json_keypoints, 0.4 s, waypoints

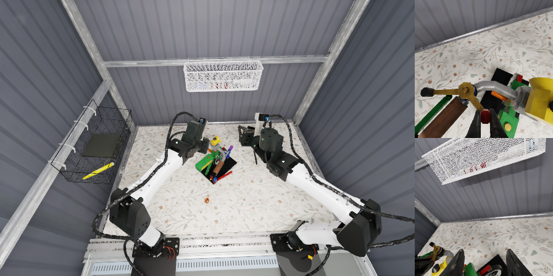R 392 -99 339, 94 29 -19, 21 -91 -34, 47. L 396 91 251, 69 -25 -67, -36 -93 -2, 11. Camera -118 74 898, 64 -1 -77, -3 -100 -1
{"right": {"points": [279.9, -133.6, 361.6, 385.2, -67.8, 350.2, 399.6, -129.4, 327.0]}, "left": {"points": [313.0, 121.8, 331.8, 390.5, 76.7, 250.5, 401.8, 105.8, 251.1]}}

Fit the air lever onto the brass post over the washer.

{"right": {"points": [279.6, -133.5, 361.2, 385.0, -67.9, 350.0, 399.3, -129.4, 326.8]}, "left": {"points": [314.9, 124.7, 328.3, 392.8, 84.4, 245.8, 400.1, 103.0, 246.1]}}
